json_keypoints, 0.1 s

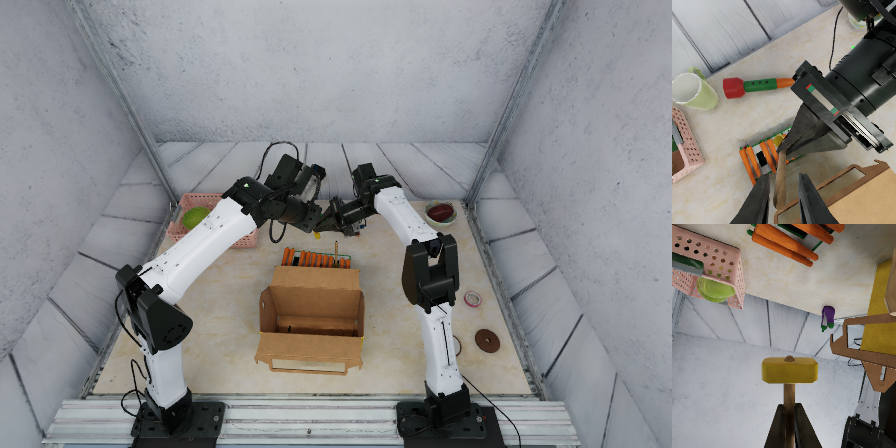R 422 -8 219, -12 88 -45, -95 -24 -22, 7. L 397 6 297, 58 -30 -76, -52 -85 -7, 22. Camera -145 -56 875, 66 0 -75, 0 -100 1
{"right": {"points": [436.2, -114.3, 273.7, 434.7, -5.1, 222.3, 409.5, -11.4, 216.4]}, "left": {"points": [327.5, 41.7, 388.1, 385.9, -11.9, 295.6, 407.8, 23.5, 298.4]}}

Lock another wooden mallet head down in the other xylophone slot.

{"right": {"points": [435.4, -114.7, 276.1, 431.1, -6.3, 224.0, 412.2, -11.0, 219.5]}, "left": {"points": [331.5, 43.7, 385.5, 395.8, -0.6, 293.8, 406.3, 16.4, 295.2]}}
